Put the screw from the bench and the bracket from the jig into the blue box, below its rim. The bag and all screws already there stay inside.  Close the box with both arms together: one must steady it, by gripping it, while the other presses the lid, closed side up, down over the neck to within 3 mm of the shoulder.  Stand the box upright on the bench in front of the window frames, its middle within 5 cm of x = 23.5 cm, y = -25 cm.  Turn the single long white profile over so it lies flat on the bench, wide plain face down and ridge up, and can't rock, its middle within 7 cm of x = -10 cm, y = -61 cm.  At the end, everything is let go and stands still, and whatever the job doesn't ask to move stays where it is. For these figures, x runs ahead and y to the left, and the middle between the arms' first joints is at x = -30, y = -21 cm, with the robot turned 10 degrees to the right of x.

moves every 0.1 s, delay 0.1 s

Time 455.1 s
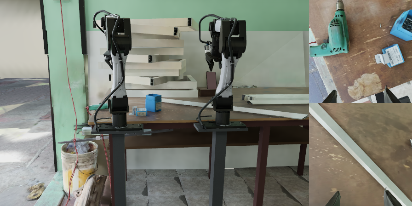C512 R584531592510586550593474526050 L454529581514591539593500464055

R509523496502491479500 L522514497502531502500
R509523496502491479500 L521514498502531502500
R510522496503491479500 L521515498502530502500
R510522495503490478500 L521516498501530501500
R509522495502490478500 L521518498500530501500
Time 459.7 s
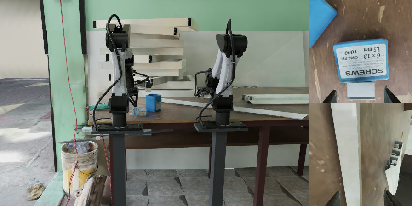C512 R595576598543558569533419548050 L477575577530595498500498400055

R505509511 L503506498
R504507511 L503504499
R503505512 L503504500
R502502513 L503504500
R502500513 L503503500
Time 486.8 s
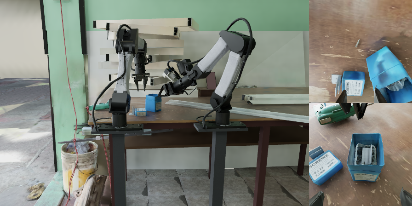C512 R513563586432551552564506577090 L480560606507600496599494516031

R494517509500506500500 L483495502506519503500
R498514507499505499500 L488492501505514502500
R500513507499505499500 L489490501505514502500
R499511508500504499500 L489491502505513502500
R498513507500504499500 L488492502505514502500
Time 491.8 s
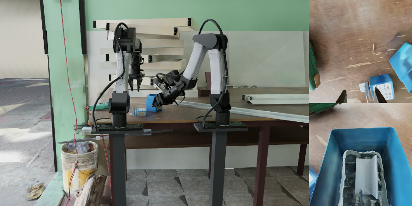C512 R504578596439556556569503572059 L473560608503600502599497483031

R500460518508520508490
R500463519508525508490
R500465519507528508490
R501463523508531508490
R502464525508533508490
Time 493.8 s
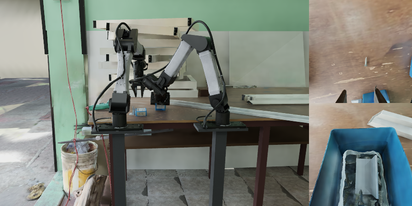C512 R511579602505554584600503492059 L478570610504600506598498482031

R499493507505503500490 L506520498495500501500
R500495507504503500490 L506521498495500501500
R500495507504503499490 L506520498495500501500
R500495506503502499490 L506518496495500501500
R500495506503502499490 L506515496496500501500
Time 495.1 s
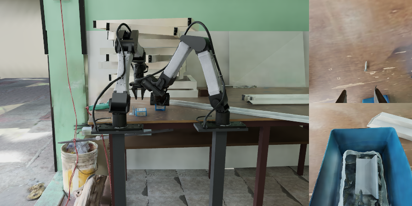C512 R510579602506552585600503491059 L479574610503600504598498482031

R500495504 L503506499
R500495503
R499495503
R499495503
R499495503
R499495503 L500499502
R499495503 L500499502
R500495502 L500498502
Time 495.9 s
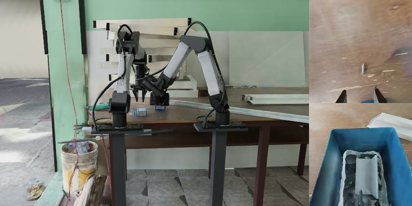C512 R510579603507552585600503490059 L479576609503600502598498482031

R500495502 L500498502
R500495502 L500498502
R500495502 L500498502
R500495502501500500522 L500498503
R500495502501500500522 L500498502
R500496501501500500515 L500498503
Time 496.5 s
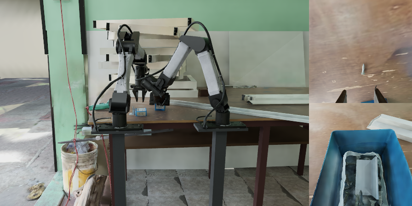C512 R510578603508551586599503490072 L479576609503600502598498482031

L500498503
R500502498 L500498502
R499503498498498501500 L500498503
R499503498497498501500 L500498503
R499503497497498501500 L500498502
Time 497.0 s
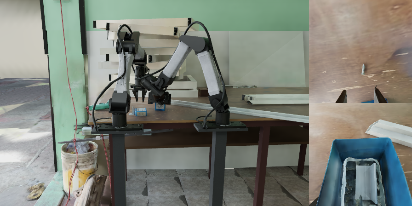C512 R510577604509549587599502489079 L479576609503600502598498482031

R499501493497498501500 L500498502
R498498488497497501500 L500498502
R497490477497495502500 L501502502
R496482467497493504500 L501506501
R500480465498489505500 L501515497
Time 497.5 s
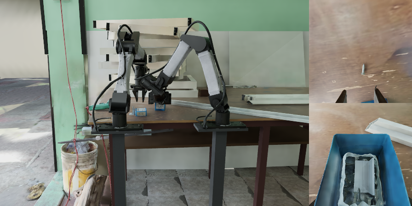C512 R510575601508550586600499491079 L479576609503600502598498482031

R506485469498486504500 L502525494499500501500
R513494479498481502512 L500529488496500502500
R514500486498476499512 L500528487496500502500
R515505489497471495505 L498523490497500501500
R516509491497469492500 L498519491
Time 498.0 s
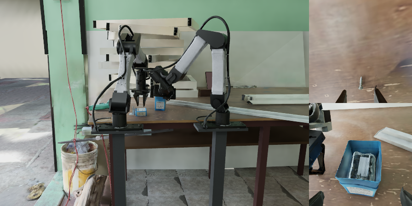C512 R513566594488545589599510509090 L481583609502600503598499482031

R513509490498466493500 L498517491
R510509489498464493500 L498517491
R507509487499463494500 L498515491497500501500
R503508486499462496500 L498514491497500501500
R500508485500461497500 L498514491497500501500
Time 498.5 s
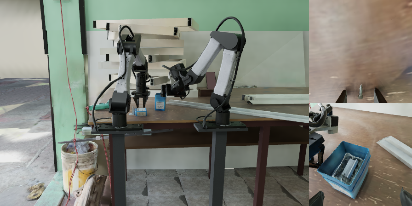C512 R523564596462543582591505540090 L480586609502600503598499482031

R498507485500460499500 L498513491497500501500
R494507485501460501500 L498514491497500501469
R492506485501459503500 L498514491497500501469
R489508486501458505500 L493513491497500502491
R488509487500458506500 L492513490496499502495
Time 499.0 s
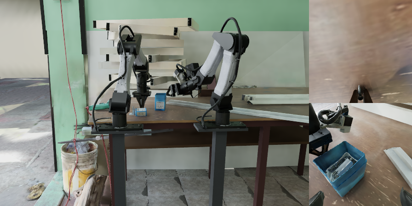C512 R528564601440541569576504565090 L482586609503600504598498481005

R486501489502458508500 L492513490496499502495
R486493491505459510500 L492513490496499502495
R488492491506460511500 L492513491496499502495
R491493490505460511500 L492513491496499502495
R493493489504461511500 L492507491496499502495
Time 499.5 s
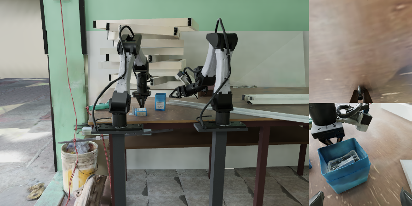C512 R528567607415537538544508589090 L482586609503600504598498481005

R495489491507463512500 L492501492496499502495
R495486490509470513500 L493487494497499502495
R495485489510476512500 L494472497
R495487486507482511500 L496469506
R496489488506488509500 L501461512505498499495
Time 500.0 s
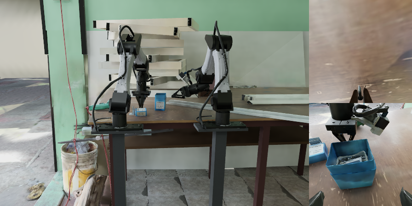C512 R527567608406531514518508598090 L481583606501600497598499481005

R498491488503491508500 L504454509505498499495
R499493488500493508500 L505450510506497499495
R499494489499494507500 L510447509507497499495
R498494490498495507500 L514445507507496498495
R498495490497495507500 L516443506507496498495
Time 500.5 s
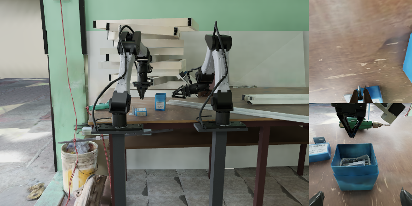C512 R527566608405529511512502599090 L483568607500600495599499484005

R499495490497495507500 L512456506507496498495
R499495490497495507500 L519464505507496498495
R498495490497495507500 L527468501505495498495
R499494490497495507500 L530470501505495498495
R499494490497495507500 L535483502504495498495
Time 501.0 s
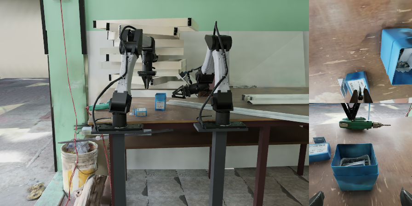C512 R527566608405529511512502599090 L492553608501600501599499487005

R499494490497495507500 L535497501501494499495
R499495490497495507500 L535505499500494499495
R499495490497496507500 L530505498500494499495
R499495490497496507500 L520507500500495499495
R499495489496495506500 L512509502501496498495
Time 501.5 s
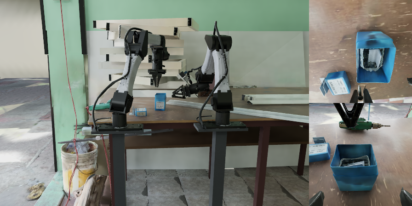C512 R527566608405529511512500599090 L504554607501600501600500490005

R499497487495495506500 L507511502500497498495
R499496489496496507500 L505513499
R499494490497496507500 L504514495
R499496488496496507500 L504512495
R499497487494496506500 L502512495
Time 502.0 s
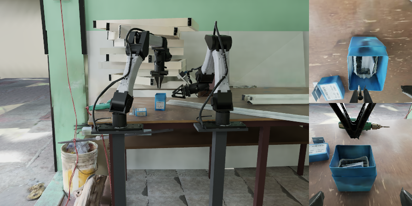C512 R527565608405528512512499599090 L507556608502600503600499493005

R499497487494496506500 L501514496
R499497487494495506500 L500516495
R499497487495496506500 L500513495
R499495489496496507500 L500509495
R499495489497496507500 L501506496
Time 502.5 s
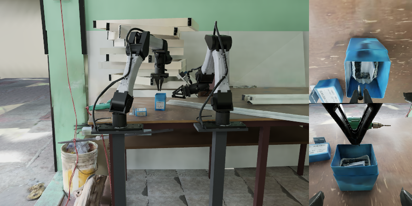C512 R527565608405529511512500599090 L507560608501600503600499493005

R499496488495495506500 L501505496
R499497487495495506500 L501505496
R499496489496496507500 L501505496
R499495490497496507500 L501505496
R499496488496496507500 L501505496
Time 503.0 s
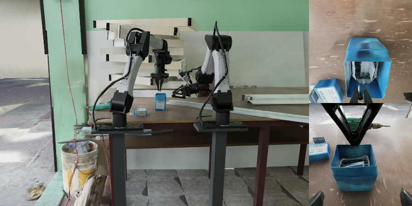C512 R527565609405528512512500599090 L507560608501600503600499493005

R499497487494496506500 L501504497
R499497487494496506500 L501502498
R499497487494496506500
R499497487495496506500
R499497487495496506500
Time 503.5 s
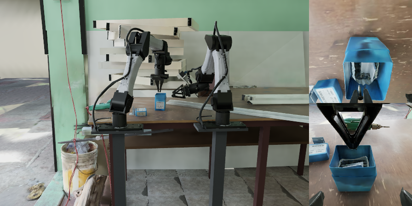C512 R527565608405528511512500599090 L507561607501600502600499493005

R499497487495496506500
R499497487495496506500
R499497487495496506500
R499497488495496506500
R499499489495496505500
R499499492496497504500
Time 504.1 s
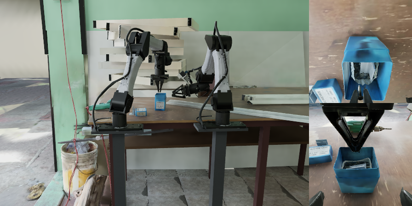C512 R527564607404526509510502599090 L507561607502600501600498493005

R500500494498498503500
R500501496498499502500
R500502496
R500502496
R500502496 L501503500
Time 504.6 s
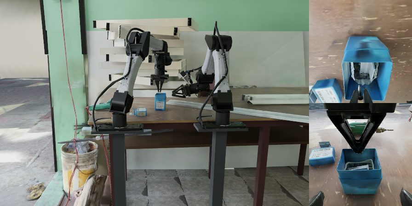C512 R526564606403524508509504600090 L507561607502600501600498493005

R500502496 L502506499501501500495
R500502496 L502511498
R500501496 L502514497
R500501497 L501510498
R500501498 L500505499
